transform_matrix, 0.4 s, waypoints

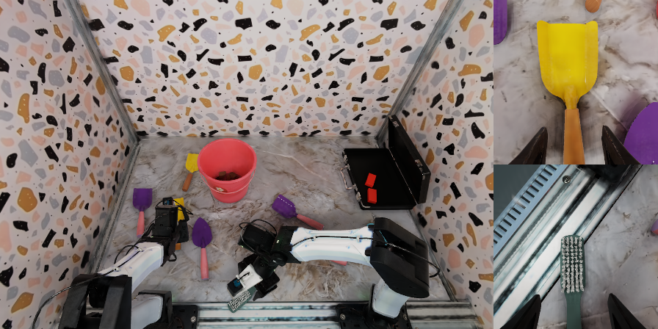R 75 55 56, -29 40 -87, 80 60 1, 66. L 272 309 42, 62 10 -78, 17 -99 0, 49. Camera -138 67 871, 65 -1 -76, -1 -100 0
right matrix: -0.526 0.799 -0.292 0.075 0.694 0.601 0.396 0.055 0.491 0.005 -0.871 0.056; gripper: 0.066
left matrix: 0.768 0.166 0.618 0.272 0.132 -0.986 0.101 0.309 0.626 0.004 -0.780 0.042; gripper: 0.049

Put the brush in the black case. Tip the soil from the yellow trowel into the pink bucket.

right matrix: -0.525 0.799 -0.292 0.075 0.695 0.601 0.396 0.055 0.491 0.005 -0.871 0.056
left matrix: 0.836 0.164 0.523 0.239 0.126 -0.986 0.108 0.311 0.534 -0.024 -0.845 0.075; gripper: 0.052
